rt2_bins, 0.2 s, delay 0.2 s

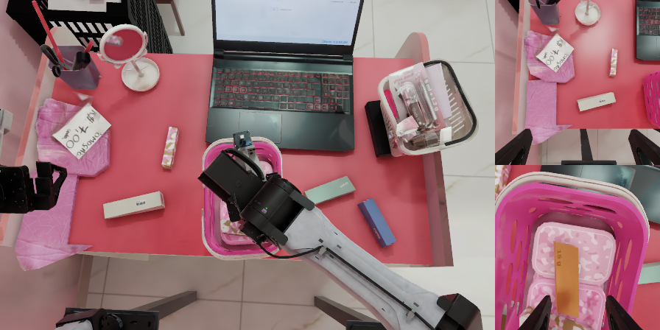R 291 7 154, 35 9 -93, 25 -97 0, 53. L 273 353 307, 49 -1 -87, 1 -100 2, 95. Camera 144 -8 844, 27 4 -96, 4 -100 -3

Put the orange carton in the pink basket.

0 128 130 127 128 128 130 115 128 128 128 128 128 128 0
